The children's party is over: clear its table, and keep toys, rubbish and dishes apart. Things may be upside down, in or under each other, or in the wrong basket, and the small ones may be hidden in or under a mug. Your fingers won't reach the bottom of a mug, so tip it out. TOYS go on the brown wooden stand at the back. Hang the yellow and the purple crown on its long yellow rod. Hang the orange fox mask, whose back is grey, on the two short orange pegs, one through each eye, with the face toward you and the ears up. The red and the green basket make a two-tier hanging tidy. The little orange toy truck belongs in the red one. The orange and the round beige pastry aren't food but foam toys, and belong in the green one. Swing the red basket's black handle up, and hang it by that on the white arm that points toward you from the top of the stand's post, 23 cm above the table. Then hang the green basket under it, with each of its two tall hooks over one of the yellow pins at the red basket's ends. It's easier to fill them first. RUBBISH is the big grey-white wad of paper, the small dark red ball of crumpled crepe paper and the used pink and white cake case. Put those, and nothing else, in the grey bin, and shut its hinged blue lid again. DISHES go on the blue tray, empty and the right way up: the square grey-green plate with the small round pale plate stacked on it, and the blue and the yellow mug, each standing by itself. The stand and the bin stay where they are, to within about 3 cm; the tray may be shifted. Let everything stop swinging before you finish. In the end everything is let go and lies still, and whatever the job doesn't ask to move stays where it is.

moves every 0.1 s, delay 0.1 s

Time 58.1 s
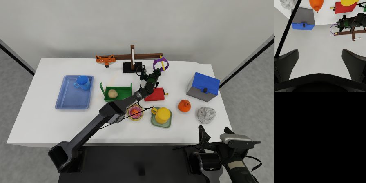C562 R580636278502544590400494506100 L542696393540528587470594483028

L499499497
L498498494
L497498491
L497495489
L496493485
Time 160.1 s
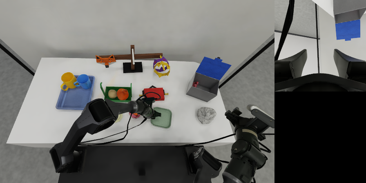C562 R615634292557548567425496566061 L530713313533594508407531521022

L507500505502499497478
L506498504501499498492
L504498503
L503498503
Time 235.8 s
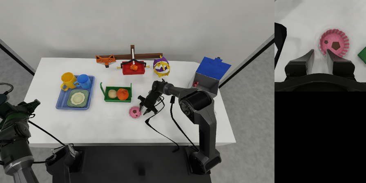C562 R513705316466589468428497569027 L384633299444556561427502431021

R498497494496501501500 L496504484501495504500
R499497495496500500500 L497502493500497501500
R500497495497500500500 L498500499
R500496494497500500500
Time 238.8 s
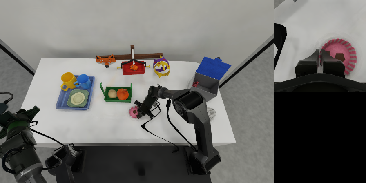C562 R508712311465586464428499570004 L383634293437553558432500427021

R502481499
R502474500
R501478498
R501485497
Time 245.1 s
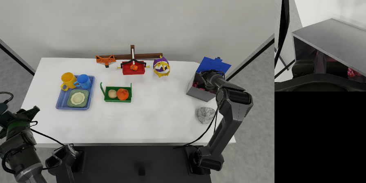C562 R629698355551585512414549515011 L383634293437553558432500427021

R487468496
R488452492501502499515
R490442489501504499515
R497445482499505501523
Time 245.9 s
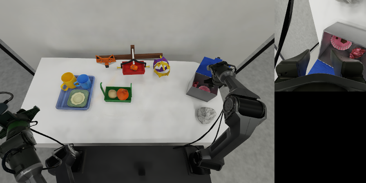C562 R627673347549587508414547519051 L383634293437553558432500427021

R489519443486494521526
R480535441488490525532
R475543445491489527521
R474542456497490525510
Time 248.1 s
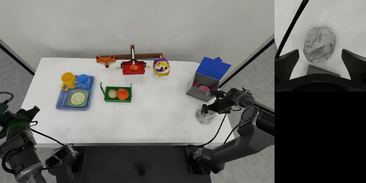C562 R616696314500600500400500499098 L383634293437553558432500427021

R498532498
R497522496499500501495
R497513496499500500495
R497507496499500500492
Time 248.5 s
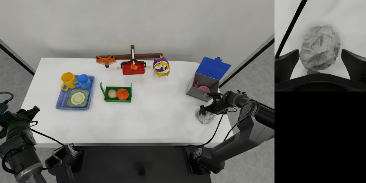C562 R617703315500600501400500499096 L383634293437553558432500427021

R497506495499500501492
R497506495498500501492
R497506495498500501492
R498505496499500501492
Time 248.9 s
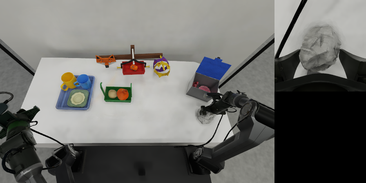C562 R617703314500600501400500499085 L383634293437553558432500427021

R498503497499500500492
R499502498500500500492
R500501500500500500492
R500500500500500500492
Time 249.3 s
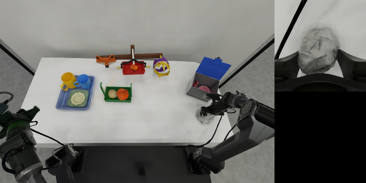C562 R616704314500600500400500499073 L383634293437553558432500427021

R500500500500500500492
R500500500500500500492
R500500500500500500492
R500500500500500500492
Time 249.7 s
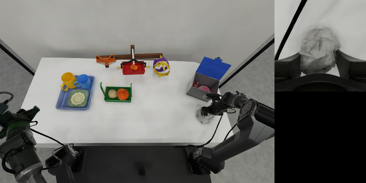C562 R616705313500600500400500499061 L383634293437553558432500427021

R500500500500500500492
R500500500500500500492
R500500500500500500492
R500500500500500500492
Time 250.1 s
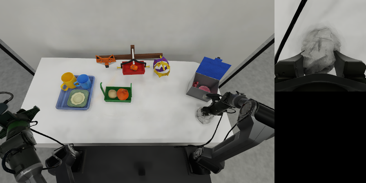C562 R616705313500600500400500499051 L383634293437553558432500427021

R500500500500500500492
R500500500500500500492
R500500500500500500492
R500500500500500500492
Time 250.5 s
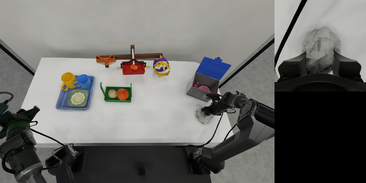C562 R616705313500600500400500499040 L383634293437553558432500427021

R500500500500500500492
R500500500500500500495
R500500500500500500495
R500491500500500500506
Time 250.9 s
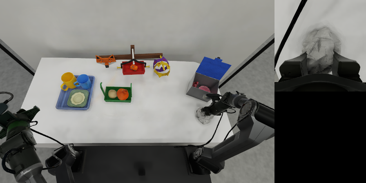C562 R616705313500600500400500499039 L383634293437553558432500427021

R500482500
R500475500
R501470501
R501477502
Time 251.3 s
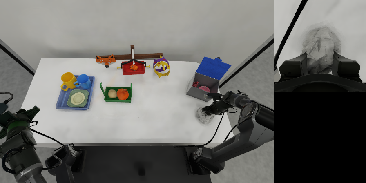C562 R616699313500600500400500499039 L383634293437553558432500427021

R501486502
R501492502
R501494502
R501494502
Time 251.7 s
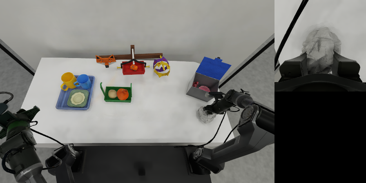C562 R616697313500600500400500499039 L383634293437553558432500427021

R502494503
R501495502
R501497502
hold
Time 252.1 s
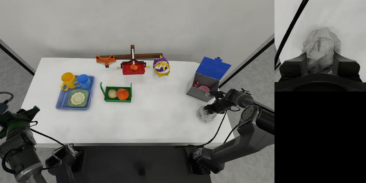C562 R616696314500600500400500499039 L383634293437553558432500427021

hold
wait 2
R499487502501502498500
R499474505501503497500
R499451510503507494500
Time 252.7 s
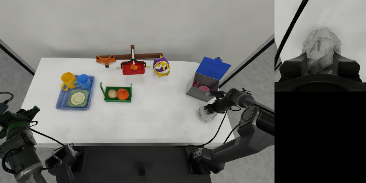C562 R616694314501600501400501500039 L383634293437553558432500427021

R498435515504509492500
R499433521505512491500
R501438525505514490500
R503454531506514491500
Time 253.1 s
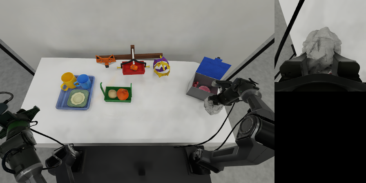C562 R616674321510599506401509511038 L383634293437553558432500427021

R504466536507514491500
R505483547508514492500
R506496556509514493500
R505507556509513494500
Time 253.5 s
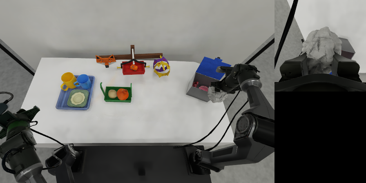C562 R617662334521597512405517527038 L383634293437553558432500427021

R504512553509511495500
R503518543508507496500
R502523534506505497500
R502529521504502498500
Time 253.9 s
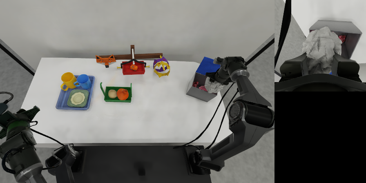C562 R618666349528595516410519540038 L383634293437553558432500427021

R501532513503501499500
R501532507
R500532503
R500531502
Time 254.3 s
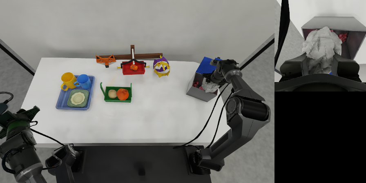C562 R619675353529594518411519542037 L383634293437553558432500427021

R500530502
R500529502
R500529502
R500527501
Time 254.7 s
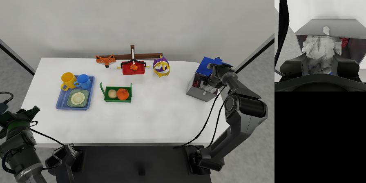C562 R619683353529594518412519543037 L383634293437553558432500427021

R499525501
R499518501
R499512501
R499507500500499499540
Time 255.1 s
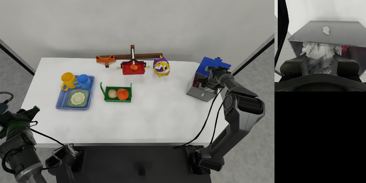C562 R619688353529594518412519543037 L383634293437553558432500427021

R499506500500499499540
R499507500500498500540
R498506500499499500522
R499504500499499500509
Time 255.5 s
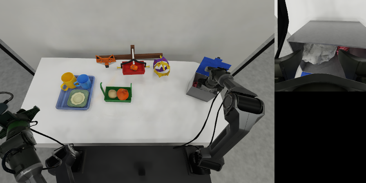C562 R619689353530594519412520542086 L383634293437553558432500427021

hold
hold
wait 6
R500500500500500500508
R500500500500500500508
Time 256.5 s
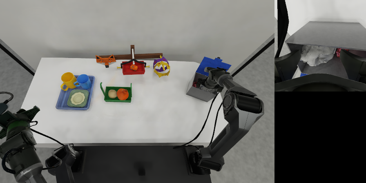C562 R619690353530594518411520542092 L383634293437553558432500427021

R500500500500500500505
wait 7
R498492499
R495484497501501501500
R493472497504507503500
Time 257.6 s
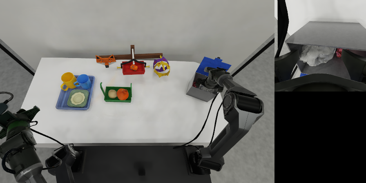C562 R619690353530594519411520542098 L383634293437553558432500427021

R491462498507513506500
R493458503514524511492
R497457509519534516492
R500454514524541520488
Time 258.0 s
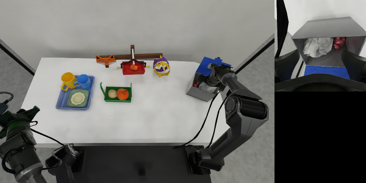C562 R616680353527594522418510556093 L383634293437553558432500427021

R504452515525545523492
R508451517525546526488
R510450520525545527491
R513454526524542527492
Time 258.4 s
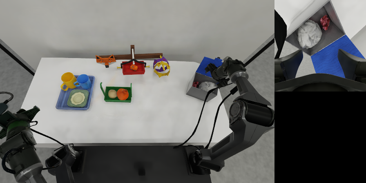C562 R617666359518591536454476585079 L383634293437553558432500427021

R515457530523539527500
R516469534519531523500
R517482536514524519500
R514494531509516513500
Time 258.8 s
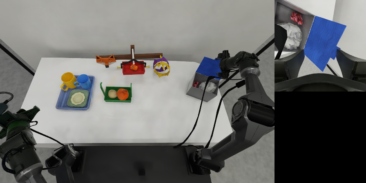C562 R621653371513585551500448585073 L383634293437553558432500427021

R512500526505511509500
R508500515503506506500
R505498506502504504500
R504497500501502503500
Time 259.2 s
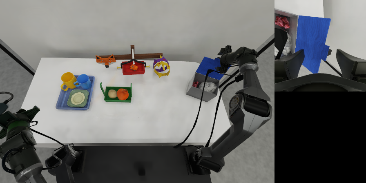C562 R624654379512583554513444582073 L383634293437553558432500427021

R503496499
R503496499
R503496500
R503496500
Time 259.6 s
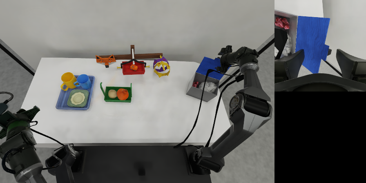C562 R625654379511583555515444582073 L383634293437553558432500427021

R502498500
hold
hold
hold
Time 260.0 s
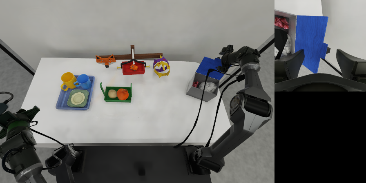C562 R625653379511583555516444581073 L383634293437553558432500427021

hold
R502509506
R503518512
R503521514
R503518514
R499504506504501498482
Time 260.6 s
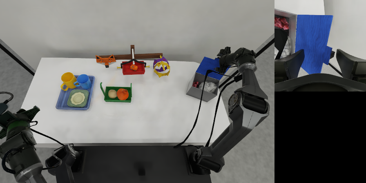C562 R626660381510584553517446583073 L383634293437553558432500427021

R495493497507501498482
R489490484508502498482
R485490474509503498489
R483494467510503498487
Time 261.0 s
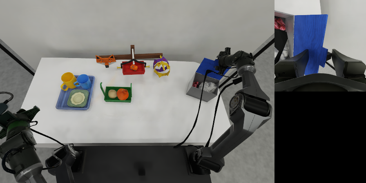C562 R625658379513580559517440578050 L383634293437553558432500427021

R481498463510503498491
R481505461510503497491
R481511461510503496494
R481517462511504496493
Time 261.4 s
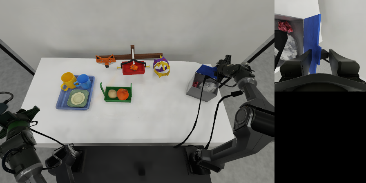C562 R620656367518572567520431569037 L383634293437553558432500427021

R481521463511504496495
R483524467512504495500
R485525470513504495500
R487530476513504495500
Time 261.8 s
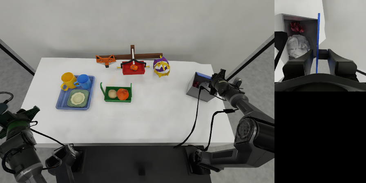C562 R614665353524564572521424561032 L383634293437553558432500427021

R488533481513504495500
R491532487512504495504
R493531490511504496500
R495523493509503496500
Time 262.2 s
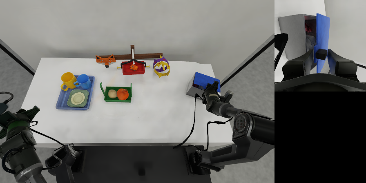C562 R611677347531554578520416550033 L383634293437553558432500427021

R496517496508502497500
R496508498505501498500
R497503498503500499500
R496500498
